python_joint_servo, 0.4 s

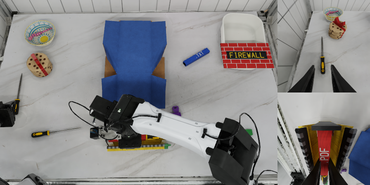R joints 63 115 94 -70 1 -29, 175 31 77, 0 -2 -100, 100 3 0, 19. L joints 44 76 29 0 32 28, 291 456 74, 78 2 -62, 2 -100 1, 41. Camera -7 6 846, 40 0 -91, -1 -100 0
right.servo_j([1.096, 2.007, 1.635, -1.214, 0.009, -0.510])
right.gripper.move(0.019)
left.servo_j([0.763, 1.319, 0.514, -0.006, 0.557, 0.496])
left.gripper.move(0.041)

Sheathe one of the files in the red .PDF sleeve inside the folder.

right.servo_j([1.091, 2.036, 1.596, -1.155, 0.009, -0.507])
right.gripper.move(0.000)
left.gripper.move(0.042)
